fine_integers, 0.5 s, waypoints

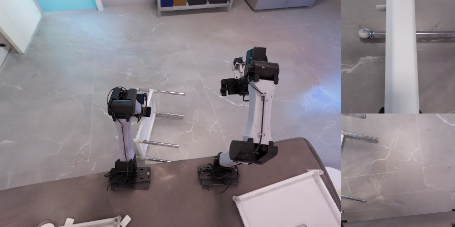R 270 -262 694, 45 1 -89, -1 -100 -1, 95. L 438 170 304, 53 -13 -84, -20 -98 2, 24. Camera -200 37 1266, 54 -3 -84, -5 -100 0
26973,-26204,69399,-30451,131,-7215,9460,43798,17041,30433,29264,-2859,8668,2373

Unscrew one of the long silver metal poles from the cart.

29653,-18459,59642,-28023,-4509,-4090,8860,47597,12187,33940,27118,-1912,9375,0
